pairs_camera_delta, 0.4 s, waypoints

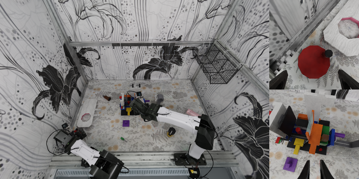R 33 121 816, -15 -9 98, 98 -16 13, 21. L -419 329 797, -38 14 91, 78 -48 40, 91. Camera 895, -1 -64 -77

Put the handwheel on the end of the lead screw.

R: position x=+0 y=-1 z=+0 | L: position x=-14 y=+9 z=+44 rotation rx=-0.4 ry=-0.2 rz=-1.3 grip=+1
